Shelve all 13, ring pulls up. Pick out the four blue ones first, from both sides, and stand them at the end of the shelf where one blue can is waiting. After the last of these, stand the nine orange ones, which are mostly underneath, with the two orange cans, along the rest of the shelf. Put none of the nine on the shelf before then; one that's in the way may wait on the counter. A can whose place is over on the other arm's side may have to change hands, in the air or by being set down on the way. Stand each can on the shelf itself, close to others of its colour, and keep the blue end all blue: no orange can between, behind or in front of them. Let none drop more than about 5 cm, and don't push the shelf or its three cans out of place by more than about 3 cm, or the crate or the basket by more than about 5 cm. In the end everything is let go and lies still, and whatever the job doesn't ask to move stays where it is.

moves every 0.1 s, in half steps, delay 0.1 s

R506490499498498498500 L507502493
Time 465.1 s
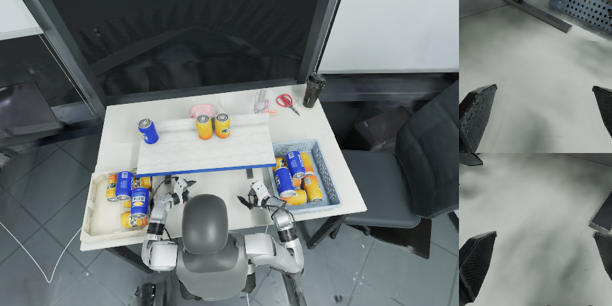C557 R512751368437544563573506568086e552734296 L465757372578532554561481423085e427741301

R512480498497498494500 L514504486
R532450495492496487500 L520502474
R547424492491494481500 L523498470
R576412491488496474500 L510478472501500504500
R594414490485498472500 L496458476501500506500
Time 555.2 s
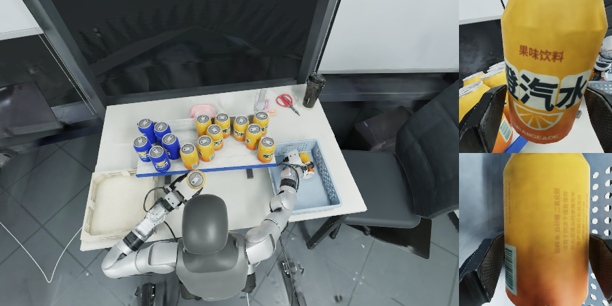C557 R584761400548569555578439509066e543714337 L471704359570480568571533437066e409720295

L575488548471474485490
L571502561470468489490
L566512570470464491490
L561522587470456493490
L554532603469448495490
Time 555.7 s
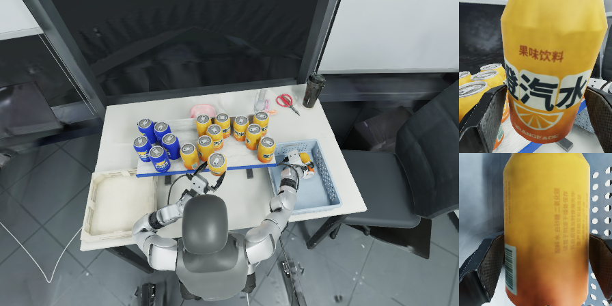C557 R584761400548569555578439509066e543714337 L490700370553486584585511448066e426727321

L545538610473444494490
L537540611477446496490
L524540609483448497490e596482527
L517534605487454496490
L508534594494466499490
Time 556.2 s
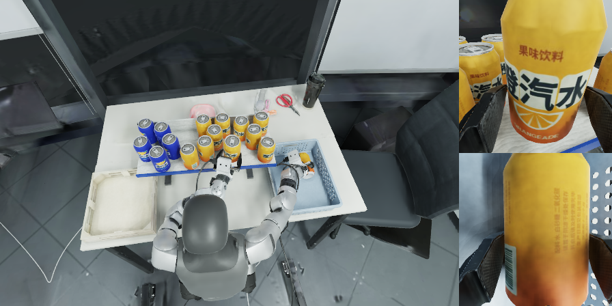C557 R584761400548569555578439509066e543714337 L500710392521503598598499479066e449727332

L502532583500478500490
L496516560504490501490
L499502541508496501490
L501484520510498498490
L504476510510498498490
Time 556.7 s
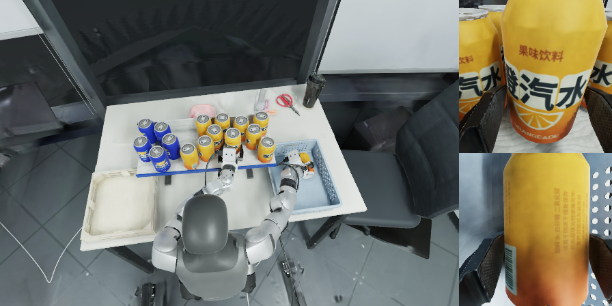C557 R584761400548569555578439509066e543714337 L500719405511507599599499489066e456724333

L504470501510500500490
L504470501510500500490
L504470501510500500490
L504470499510500500490
L502478500506500499490
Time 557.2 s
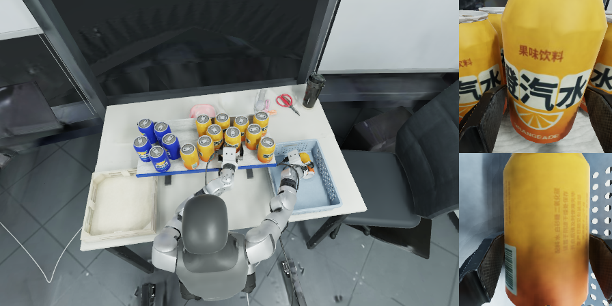C557 R584761400548569555578439509066e543714337 L500717405511504599599499489066e457724333

L502486500
L502492500
hold
hold
hold
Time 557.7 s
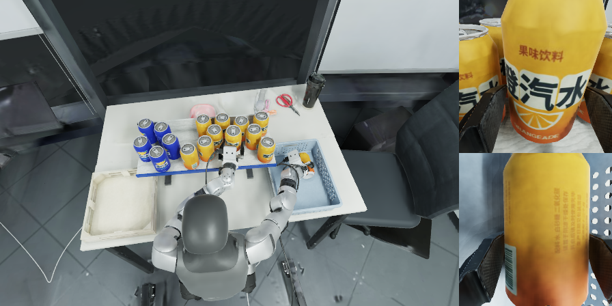C557 R584761400548569555578439509066e544714336 L500715405511503599599499489066e457723333

R500498500 L503518506
R500496498 L506536513502502500490
R500494498 L503544518
R500492498 L499542518
R500488498 L498522511502498500514
R502482498 L501512504500500500513
